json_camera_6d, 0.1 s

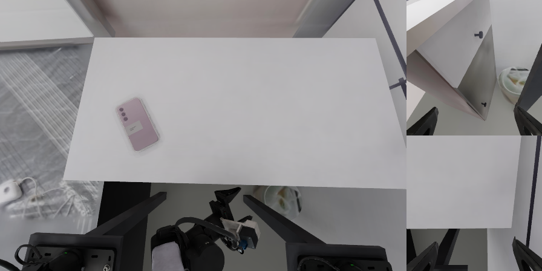R 450 67 258, 1 1 100, 100 3 -1, 88. L 120 211 438, 84 -32 45, 34 94 4, 91. Camera 553, -1 -21 -98
{"right": {"position": [0.450, 0.067, 0.258], "rotation": [0.030, -0.999, 0.015, 1.000, 0.029, -0.011], "gripper": 0.088}, "left": {"position": [0.120, 0.211, 0.438], "rotation": [0.433, -0.114, -0.894, 0.339, 0.940, 0.045], "gripper": 0.091}}

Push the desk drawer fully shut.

{"done": true}
